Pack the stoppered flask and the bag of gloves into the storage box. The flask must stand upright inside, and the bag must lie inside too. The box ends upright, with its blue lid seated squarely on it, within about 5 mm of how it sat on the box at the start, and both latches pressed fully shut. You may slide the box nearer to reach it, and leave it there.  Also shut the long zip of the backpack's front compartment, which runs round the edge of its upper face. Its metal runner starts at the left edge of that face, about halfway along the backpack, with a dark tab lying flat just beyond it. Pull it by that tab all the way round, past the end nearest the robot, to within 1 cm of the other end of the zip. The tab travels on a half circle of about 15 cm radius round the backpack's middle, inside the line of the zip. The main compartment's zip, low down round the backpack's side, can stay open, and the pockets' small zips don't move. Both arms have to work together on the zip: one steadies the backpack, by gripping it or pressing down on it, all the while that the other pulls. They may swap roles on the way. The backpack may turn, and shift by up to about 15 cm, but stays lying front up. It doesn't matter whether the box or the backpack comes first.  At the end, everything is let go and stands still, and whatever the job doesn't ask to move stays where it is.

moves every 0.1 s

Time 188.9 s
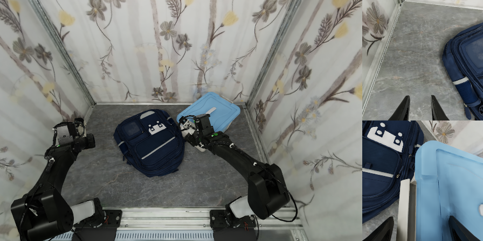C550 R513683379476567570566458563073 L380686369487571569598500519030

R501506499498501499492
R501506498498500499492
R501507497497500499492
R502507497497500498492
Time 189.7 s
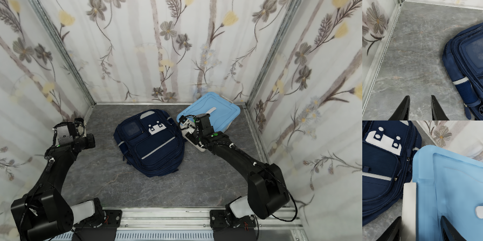C550 R512682380475565572567457561051 L380686369487571569598500519030

R502508495496500498492
R501508495496500498492
R501509494496500498492
R502509495496500499492
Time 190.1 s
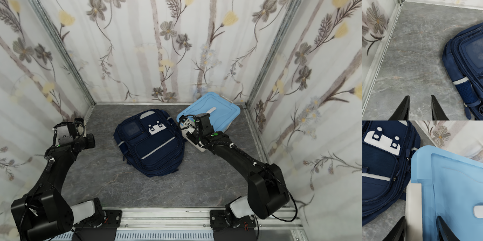C550 R512681381476565572567457561042 L380686369487571569598500519030

R502510495496500499492
R502510495496500499492
R501511494496499498492
R502511495496500498492
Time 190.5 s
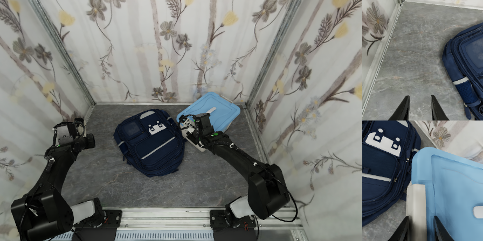C550 R512681381475564572567457561032 L380686369487571569598500519030

R503511495496500498492
R503512495496500498492
R504512495496500498493
R504513495496501497495
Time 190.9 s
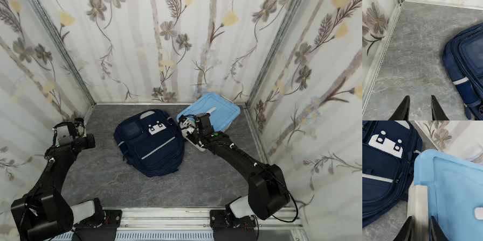C550 R511680380474564572566458562025 L380686369487571569598500519030

R504513496496501497500
R504513496496501497500
R505513496496501497500
R505493496496501497504
R505473496496501497500
R505454496497501497509
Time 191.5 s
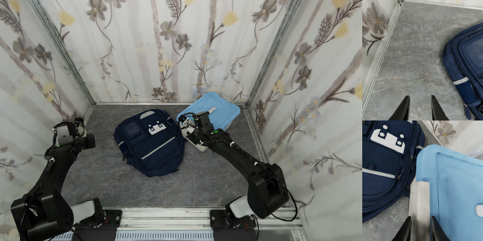C550 R512680378476571567565460565029 L380686369487571569598500519030

R503435499501501500507
R499438506507501503500
R498450509510501504500
R498467509510501504500
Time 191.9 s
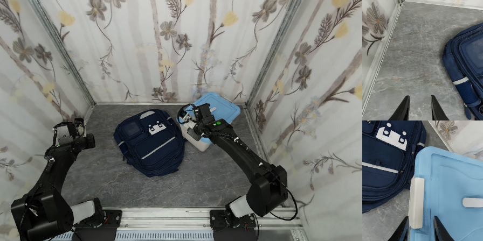C550 R514672375479576561563463568033 L380686369487571569598500519030

R497470511511501505500
R495465515513501506500
R494463517515501507500
R493464517514501507500
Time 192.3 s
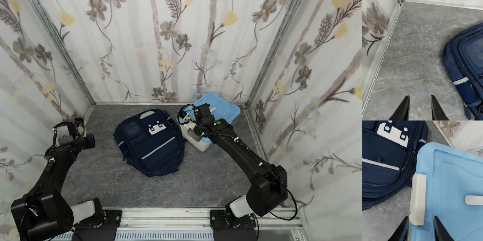C550 R514672375479576561563463568033 L380686369487571569598500519030

R494467515513501506500
R495472512511501505500
R497480508509500504500
R498488505506500503500
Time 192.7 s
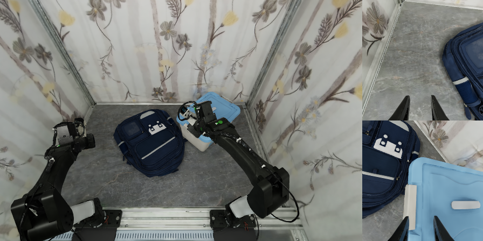C550 R513665378477569568565459564033 L380686369487571569598500519030

R498495503503500501500
R499501501
R500505500
R501505500
R500505499
R500505499
R500505499
R500505500
R500505500
R500505500
R500505500
R511505493497500501495
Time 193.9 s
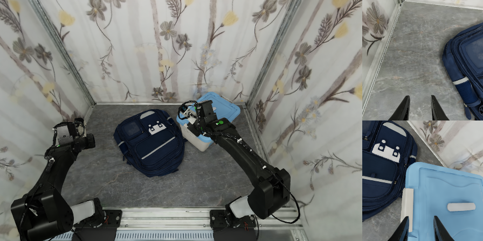C550 R512663379476567570566458563033 L380686369487571569598500519030

R521504486496501503495
R532502478495500506492
R536495472496500508492
R534491469496498510492
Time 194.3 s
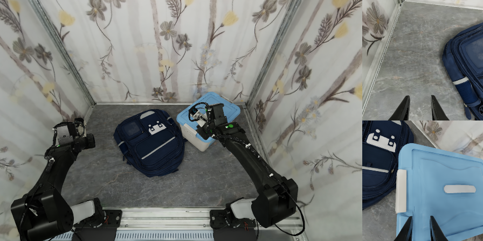C550 R523666376478570568571463561024 L380686369487571569598500519030

R520494474497496508494
R518498474495495508492
R521502472494495508492
R527501468493495509493
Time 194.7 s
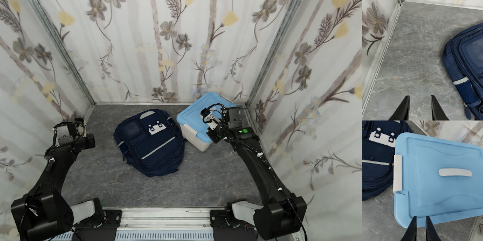C550 R534665369474571566575472560012 L380686369487571569598500519030

R521499472495496507495
R514509475495494509495
R511523478493494511495
R514531480492495512495
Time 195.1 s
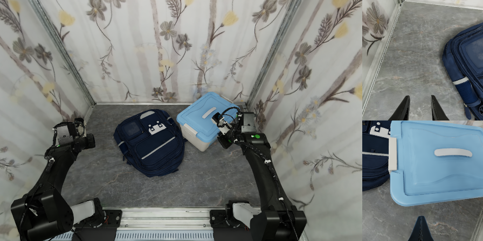C550 R544669363470572562579482559000 L380686369487571569598500519030

R506534488493495512500
R496533496496494511500
R491535503498494511500
R491525506500495509500
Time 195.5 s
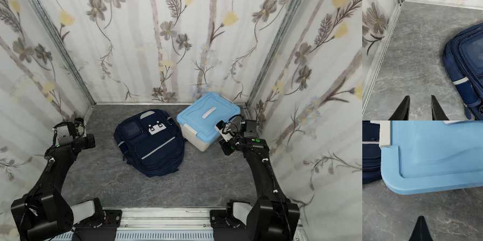C550 R546681361464575556580493560000 L380686369487571569598500519030

R485518515501497508506
R478513524502497508500
R480509522502498507500
R473504522502500506500
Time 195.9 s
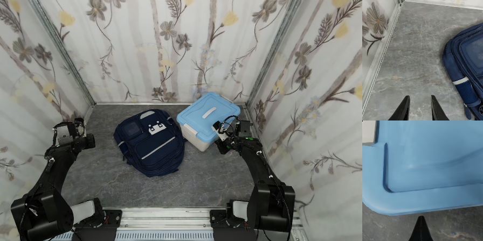C550 R543690366460574554579498561000 L380686369487571569598500519030

R468496523503503504500
R461493527503506503500
R463493530502509502500
R464488537504512503500
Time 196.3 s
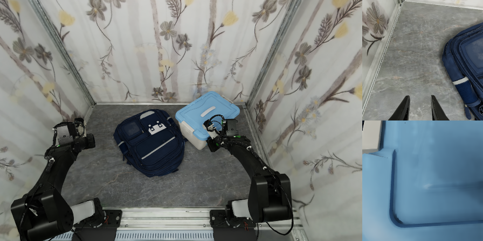C550 R531693371461576552581501559000 L380686369487571569598500519030

R465482542507513503500
R466480546508513503500
R468480548508513503500
R470479550508513503500
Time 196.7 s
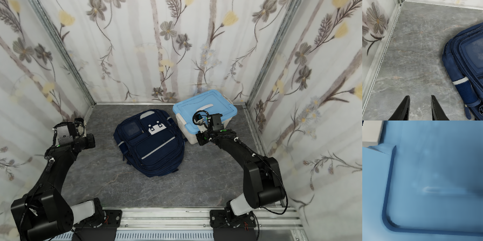C550 R520694381467577555586500551000 L380686369487571569598500519030

R471480551508513503500
R481479539508511503500
R484480537508510503500
R487481534508509503500
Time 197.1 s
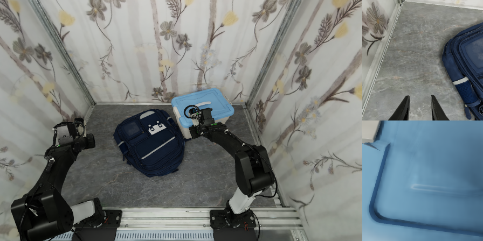C550 R515693390472576558590500544000 L380686369487571569598500519030

R484482536507508503500
R487483529507506503500
R489483525507505502500
R491483523506505502500
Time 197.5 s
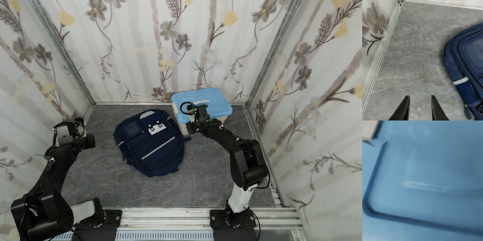C550 R511693397475576560592500538000 L380686369487571569598500519030

R490483524506505502500
R491484522506504502500
R493485519506504502500
R493485518506503502500
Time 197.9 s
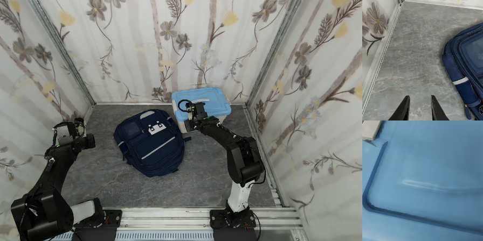C550 R510693400477575562593500536000 L380686369487571569598500519030

R492486519505503502500
R492486519505503501500
R493486516505503501500
R495486512505502501500
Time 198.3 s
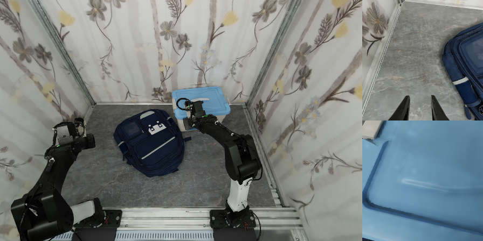C550 R509693403478575562594499534000 L380686369487571569598500519030

R496486510505502501500
R496487510505501502500
R496487510505501502500
R496487510505501502500
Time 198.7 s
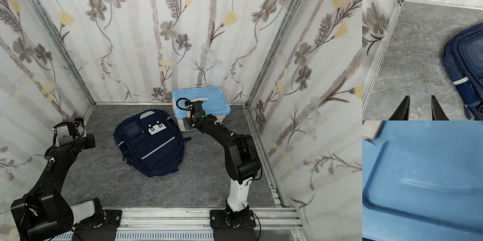C550 R509692403478575563594499533000 L380686369487571569598500519030

R496487509505501501500
R497488508504501501500
R498491505504500501500
R499495504
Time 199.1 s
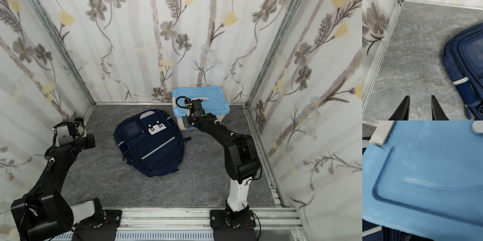C550 R508690405479573565595499532000 L380686369487571569598500519030

R499498502
hold
hold
hold
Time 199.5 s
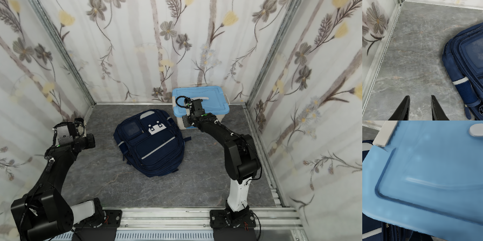C550 R508689406478572566595499532000 L380686369487571569598500519030

R500501498
R501502498
R501502498
R501502498
R501502498
R501502498
